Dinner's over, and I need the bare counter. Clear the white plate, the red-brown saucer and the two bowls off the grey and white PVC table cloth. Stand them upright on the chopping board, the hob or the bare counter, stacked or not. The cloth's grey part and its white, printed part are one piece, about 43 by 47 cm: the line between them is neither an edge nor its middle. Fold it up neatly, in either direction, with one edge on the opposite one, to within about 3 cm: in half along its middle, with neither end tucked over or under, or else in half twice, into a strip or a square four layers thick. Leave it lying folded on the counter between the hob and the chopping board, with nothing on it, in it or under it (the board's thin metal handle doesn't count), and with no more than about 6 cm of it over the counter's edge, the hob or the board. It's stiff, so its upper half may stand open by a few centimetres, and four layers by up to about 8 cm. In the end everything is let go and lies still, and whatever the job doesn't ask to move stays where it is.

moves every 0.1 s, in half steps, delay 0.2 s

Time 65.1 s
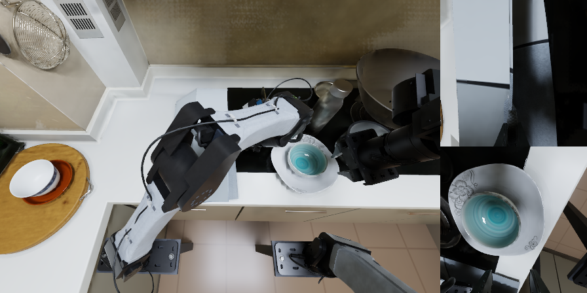C562 R570603288494598520523521405036 L505625320441571539577564499008

L499548502502498508492
L499544502504500509492
L497546501503500511492
L496546500503500511492
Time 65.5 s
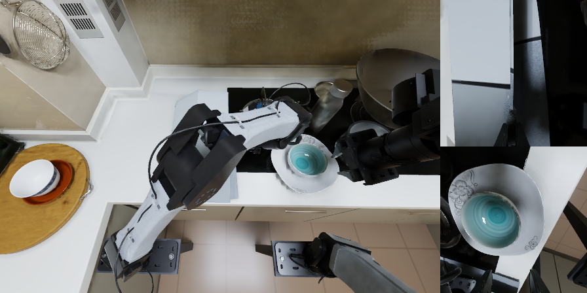C562 R570603288494598520523521405036 L506629321441571539577564499008

L493542500502500513492
L490536501500500512492
L490532501503500511492
L490530501503500511492
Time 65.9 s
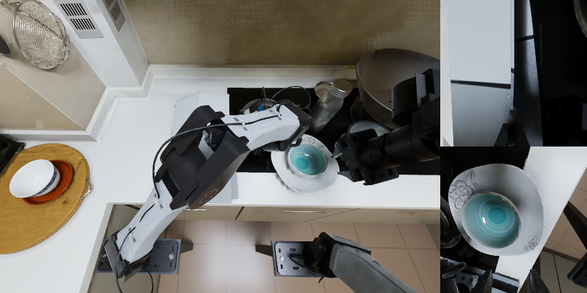C562 R570603288494598520523521405036 L507631321441571539577564499008

L490530501503500511492
L488530500503500511492
L488524500501500510492
L488514500502500508492
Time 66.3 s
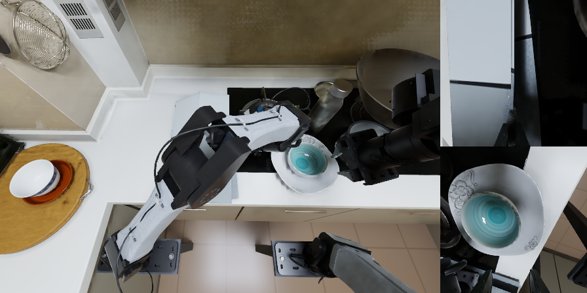C562 R570603288494598520523521405036 L507633321441571539576565499008

L490508501501500505492
L493504500
L496502500
L496502500
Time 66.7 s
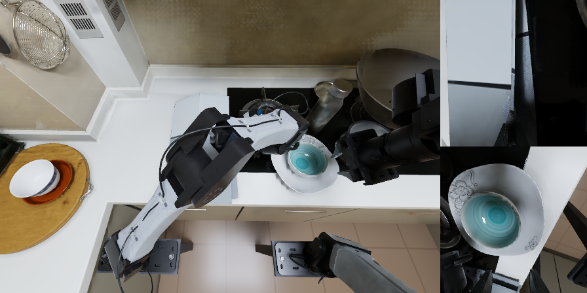C562 R570603288494598520523521405036 L506634321439569539575566500008

hold
hold
hold
hold
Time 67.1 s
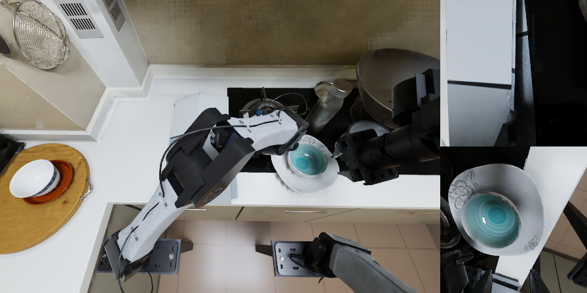C562 R570603288494598520523521405036 L506635321439568540575567501008

L500500500499500502519
L500500500499500502519
L500500500500500500514
hold
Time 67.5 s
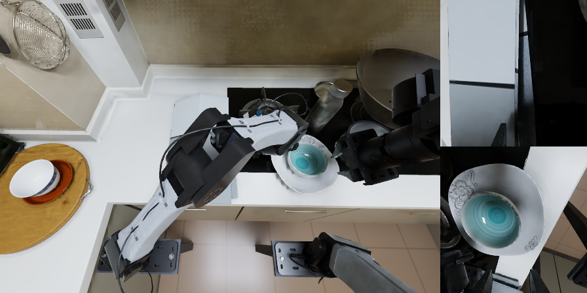C562 R570603288494598520523521405036 L506635321438568540574567500025

hold
hold
L507490497
L511484493
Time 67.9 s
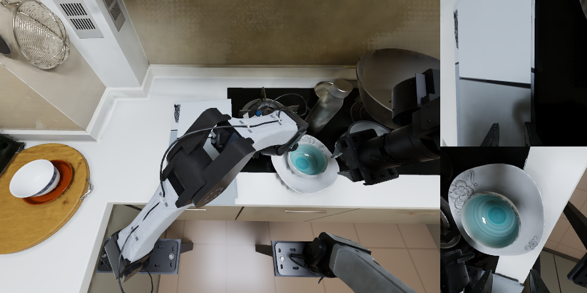C562 R570603288494598520523521405036 L506635321438568540574567500026

L523464486
L539446482502500492500
L536432479506500478505
L525426478506500466505
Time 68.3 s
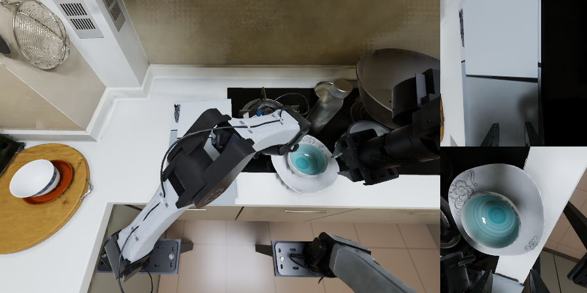C562 R570603288494598520523521405036 L506630319436567539572570499026

L503404476506498455500
L491380476507500446500
L481380477505502445500
L476392474501504447500
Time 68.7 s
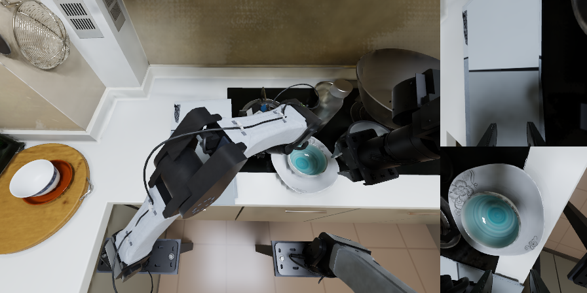C562 R570603288494598520523521405036 L508620315449575542583556501030

L477424479498504461500
L484446484497504470500
L494472487497504482500
L496484491496502488500
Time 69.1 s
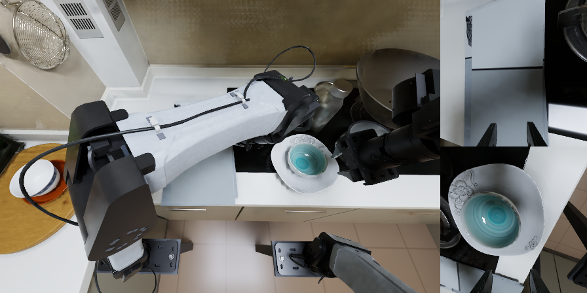C562 R570603288494598520523521405036 L505606313467583546593536502030

L499486495496502491500
L498484496498502492500
L497484498500500493500
L497484498501500491500
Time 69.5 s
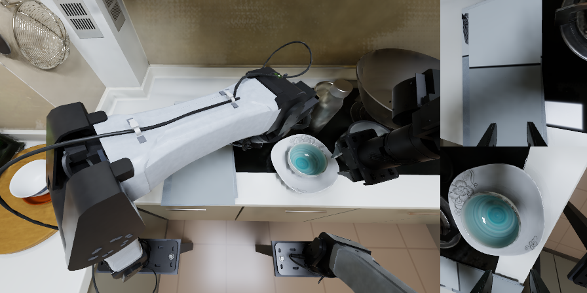C562 R570603288494598520523521405036 L505606312469584544594535500030

L498484499502500492500
L498488499
L500494500
hold
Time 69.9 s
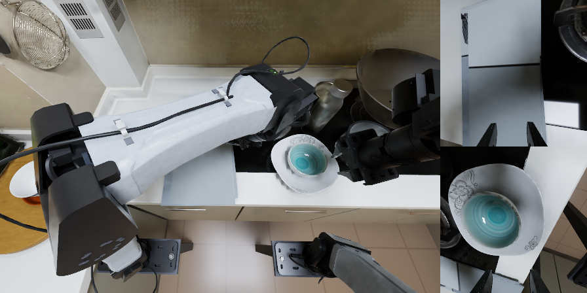C562 R570603288494598520523521405036 L504604312472585545595531500030

hold
hold
hold
hold
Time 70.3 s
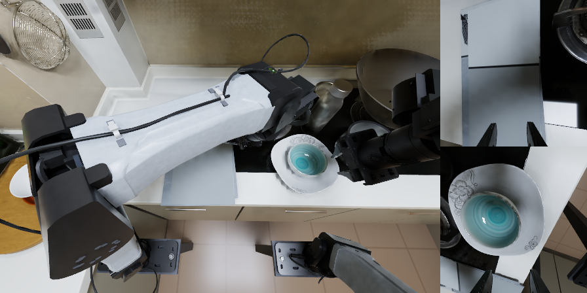C562 R570603288494598520523521405036 L504604312472585545595531500030

hold
hold
hold
hold
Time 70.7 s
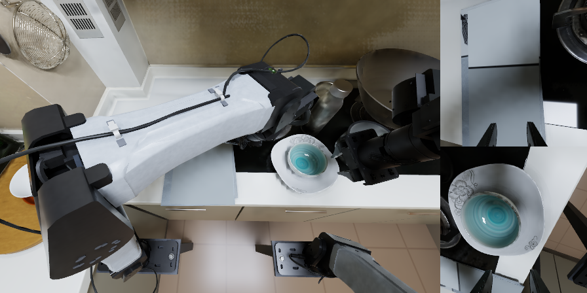C562 R570603288494598520523521405036 L504604312472585545595531500030

hold
hold
hold
hold
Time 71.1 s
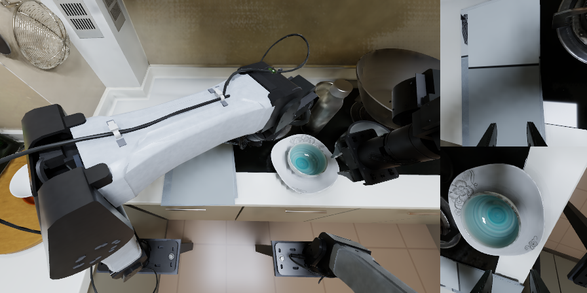C562 R570603288494598520523521405036 L504604312472585545595531500030

done
